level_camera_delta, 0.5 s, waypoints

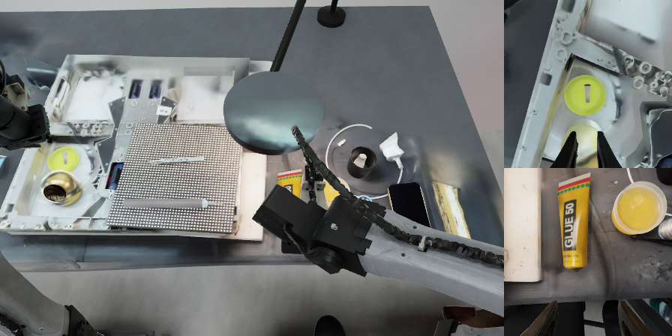R 91 614 212, 2 91 42, 100 0 -5, 56. L -460 592 404, -8 97 24, 94 -1 34, 20. Camera 710, -2 87 49, 100 2 0

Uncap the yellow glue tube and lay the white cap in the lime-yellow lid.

R499500500500500500499 L500478500504499503501
